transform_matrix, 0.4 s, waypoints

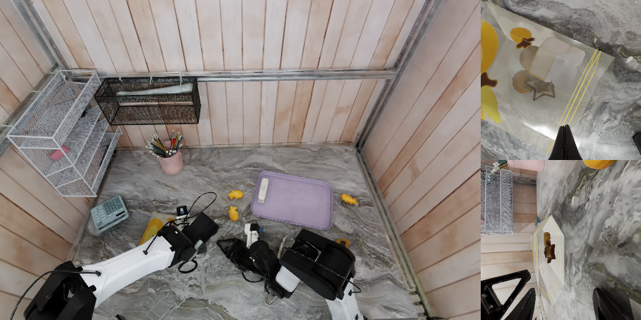R 269 40 35, 52 79 -32, -7 -33 -94, 57. L 273 150 74, 46 16 -87, 25 -97 -5, 0. Camera -61 -26 894, 64 0 -77, -2 -100 -2
right matrix: 0.850 -0.071 0.522 0.269 -0.514 -0.331 0.792 0.040 0.116 -0.941 -0.318 0.035; gripper: 0.057
left matrix: 0.855 0.245 0.457 0.273 0.193 -0.968 0.159 0.150 0.482 -0.048 -0.875 0.074; gripper: 0.000

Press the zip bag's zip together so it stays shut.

right matrix: 0.854 -0.053 0.518 0.268 -0.508 -0.306 0.805 0.042 0.116 -0.951 -0.288 0.045; gripper: 0.058
left matrix: 0.789 0.284 0.544 0.293 0.232 -0.959 0.165 0.147 0.569 -0.004 -0.823 0.094
